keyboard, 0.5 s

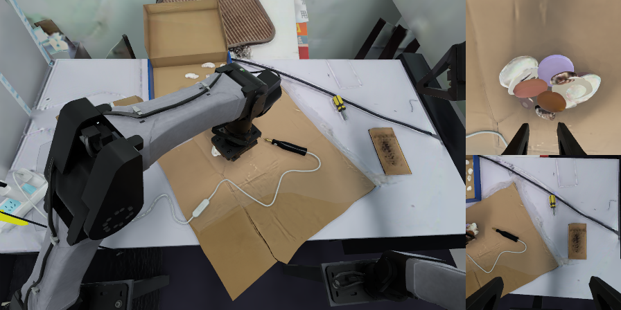R 341 248 241, -5 88 47, 100 2 9, 92. L 23 529 257, 1 100 0, 77 0 64, 31. Camera 564, 3 90 43, 100 -3 0

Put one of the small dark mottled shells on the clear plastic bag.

L> f14 x1
